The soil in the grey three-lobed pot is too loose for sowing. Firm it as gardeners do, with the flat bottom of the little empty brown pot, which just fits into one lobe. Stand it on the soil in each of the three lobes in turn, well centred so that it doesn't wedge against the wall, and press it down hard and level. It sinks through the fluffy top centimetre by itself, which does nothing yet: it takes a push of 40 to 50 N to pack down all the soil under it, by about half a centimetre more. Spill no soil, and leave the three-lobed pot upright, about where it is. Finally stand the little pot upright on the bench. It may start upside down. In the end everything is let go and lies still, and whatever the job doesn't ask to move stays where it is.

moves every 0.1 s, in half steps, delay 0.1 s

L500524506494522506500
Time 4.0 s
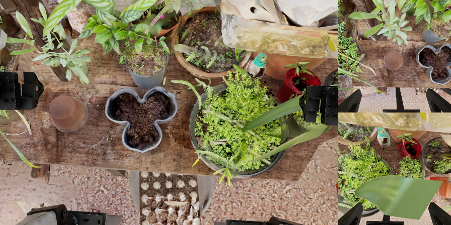C570 R581625303503589545600498497094 L424622311501588548600500497095

L499550512485542511500
L501570518481560517500
L502576524479570517500
L504572524481576517500
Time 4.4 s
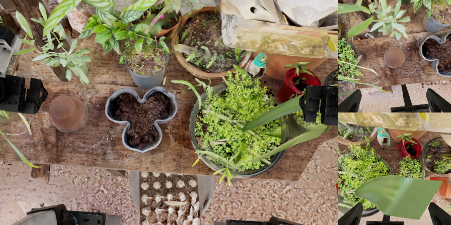C570 R581625303503589545600498497094 L423630312504592539598504480095

L502568522483578517500
L503570520483580517500
L503572516481580517500
L503574516481580517500
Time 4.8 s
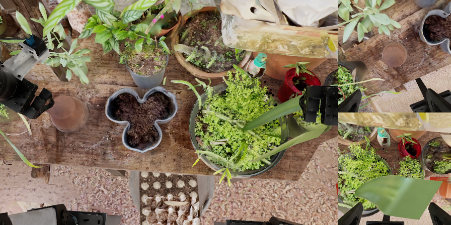C570 R581625303503589545600498497094 L423642316508596525584507446095

L503574514481580519500
L503588514479580519500
L501600518479580521500
L499600516479574519500
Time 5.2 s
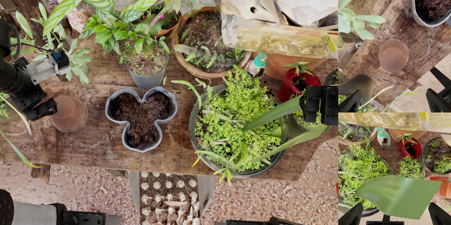C570 R581625303503589545600498497094 L423655320507599512558505419095

L497592516483566517500
L497566512487552513500
L497548508491542511500
L498526502494528506500
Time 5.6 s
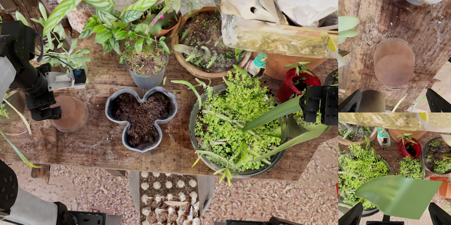C570 R581625303503589545600498497094 L423669323502600502531501405095

L500516496494516504500
L503508492494510502500
L503508488492506499500
L505508486492504499500
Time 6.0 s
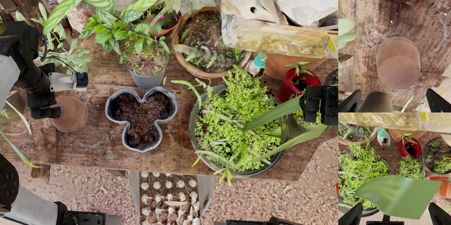C570 R581625303503589545600498497094 L422671324499600503524503403095

L505508486492504499500
L505506486492502499500
L505504488492502499500
L503502490494500500500
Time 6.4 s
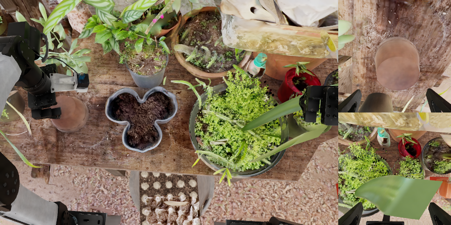C570 R581625303503589545600498497094 L423672324499600501522501403095

L501500492
L500498496
hold
hold
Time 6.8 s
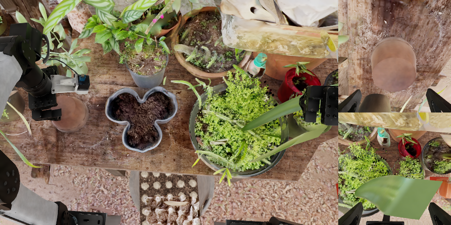C570 R581625303503589545600498497094 L423672323500600499522499402095

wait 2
L506516502
L512536503
L510554505
L505560510
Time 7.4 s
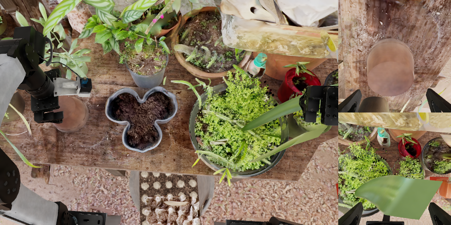C570 R581625303503589545600498497094 L424675321500600497521497402095

L499550518506498500500
L499542520508498501500
L499542514
L499542514
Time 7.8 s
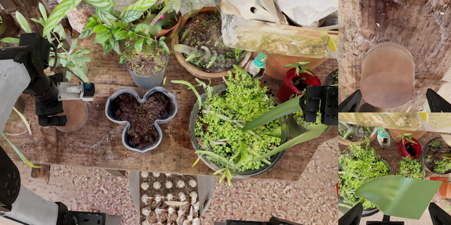C570 R581625303503589545600498497094 L425679321499600498520498402095

L499540514500498498495
L499540512500498498495
L499540510498498498494
L499540508496498498494
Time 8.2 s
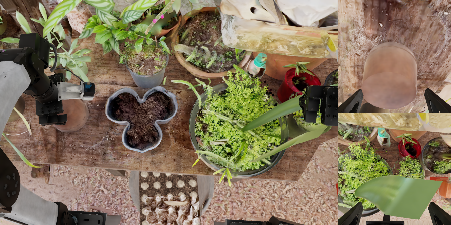C570 R581625303503589545600498497094 L425679322499600500520501402089

L500540506496498498494
L500538504494498498494
L502538502494498498494
L502538500494498498494
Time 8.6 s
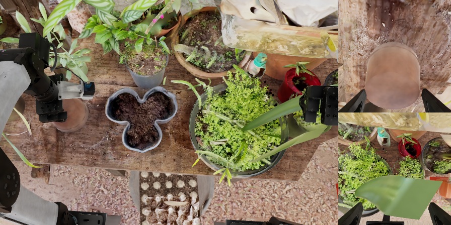C570 R581625303503589545600498497094 L424679323499600502520502402080

L502538500494498498494
L502538498494498498494
L502538498492498497495
L502538498492498497494
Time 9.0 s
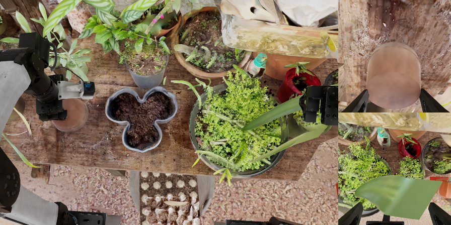C570 R581625303503589545600498497094 L424679323499600502520502402074

L502538498492498497494
L502538498492498497494
L502538498494498498494
L502538500494498498494
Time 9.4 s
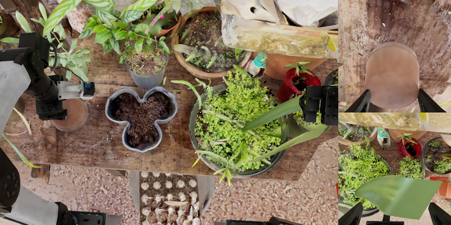C570 R581625303503589545600498497094 L424679323499600502520502402068

L502538500494498498494
L502538500494498498494
L502540502494498498494
L502540502494498498494
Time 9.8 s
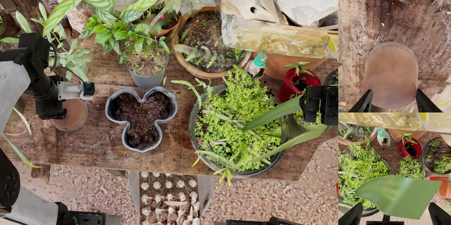C570 R581625303503589545600498497094 L424679322499600501520501402063

L502540502494498498494
L502540504494498498494
L502540504496498498494
L502540506496498498494
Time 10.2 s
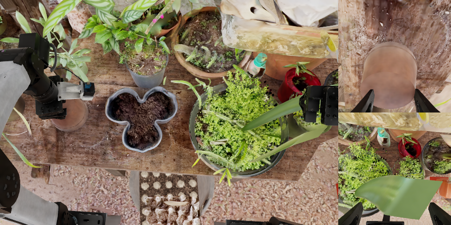C570 R581625303503589545600498497094 L424679322499600501520501402058

L502540506496498498494
L501540508496498498494
L501542508496498498494
L501542510496498498494
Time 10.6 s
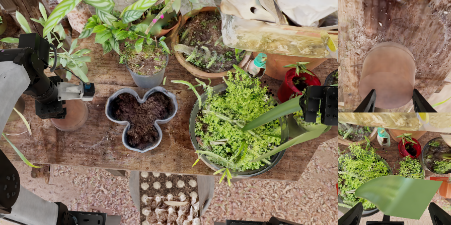C570 R581625303503589545600498497094 L424678321499600500520500402053

L501542510496498498494
L501542510498498498495
L501542510498498498494
L501542512498498498494
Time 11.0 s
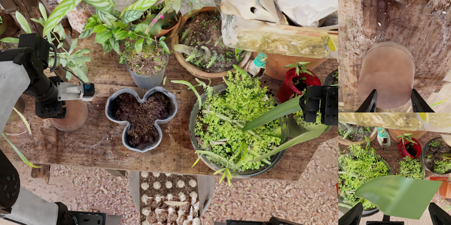C570 R581625303503589545600498497094 L424678321499600500520500402050

L501542512498498498495
L501542514498498498494
L501542514498498498495
L501542514498498498495
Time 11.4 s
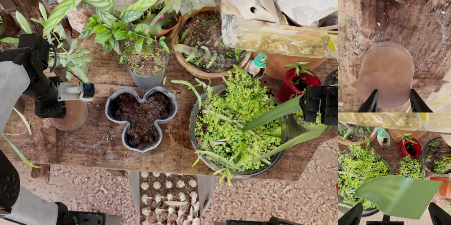C570 R581625303503589545600498497094 L425678320499600499520499402046

L501542516500498498494
L501542516500498498495
L501540518500498498495
L501540518500498498494
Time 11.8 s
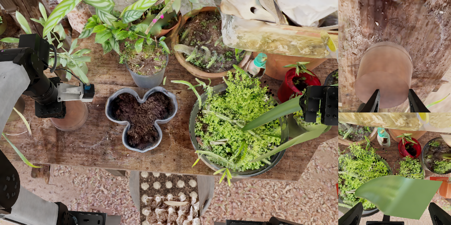C570 R581625303503589545600498497094 L425678320499600498520499402042

L501504520500498498495
L501468520500498498495
L505436516519488485494
L511406509538478473494
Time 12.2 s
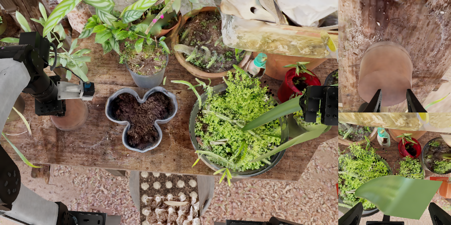C570 R581625303503589545600498497094 L425677322499600498521498402036

L526394496547472457494
L538390497552470447494
L558406504548476439494
L572420509545480435494
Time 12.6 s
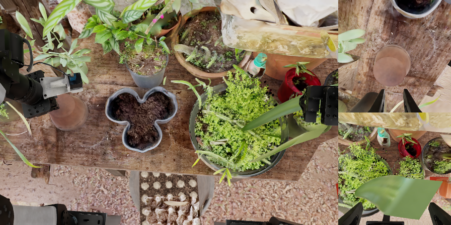C570 R581625303503589545600498497094 L427662319514597519533514407027

R471506516517490511495 L583426514543484431494
R440510534532482524495 L591422516541488429494
R413510542548472533494 L599422519539494426494
R400496551558466538494 L605422521537498424494
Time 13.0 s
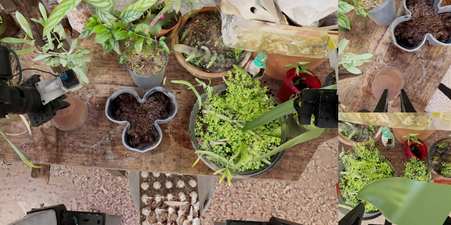C570 R577629304496587549600503502089 L438654317539585536545517412018

R402488553563462540494 L613428518533506424494
R402482551565458541494 L619428516533512424495
R403482544563454540494 L623426514529518424495
R399476535564450538494 L623426512527522426495
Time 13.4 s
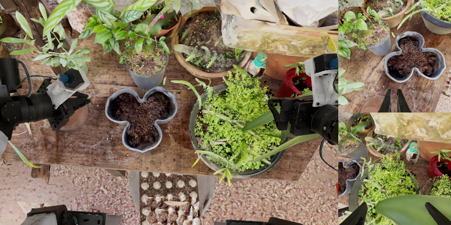C570 R564634308472570566596519520081 L453650317564564543549509413009

R402472523564446538494 L624424510525528430495
R403470513564444536494 L624426506525532432500
R406470500562440532494 L622426502524538436500
R407468488562438530494 L620428498522542439500
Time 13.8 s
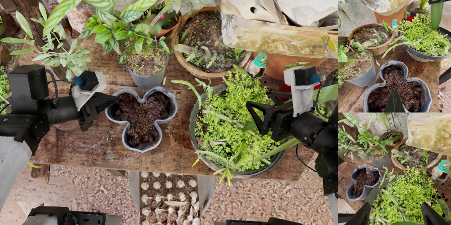C570 R551638311446546570584528546072 L473647316585539536540498408000

R412468474562434526494 L617434494520548445500
R414470462560434524494 L613436486519550449500
R419472448559432520494 L596438480519548457500
R422480439557430518494 L582440475521546463500
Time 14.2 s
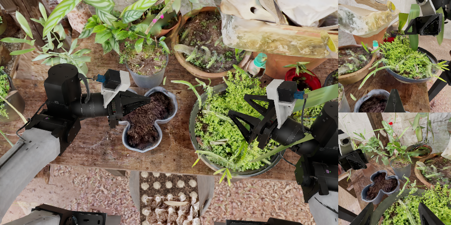C570 R538640307422522559563525574064 L492646315597517516517490402000

R432484435551434512494 L558442478522536471500
R442486432547440509494 L541446481522530475500
R458482445540454505494 L523446490521518481500
R471486456530466504494 L510450495521512485500
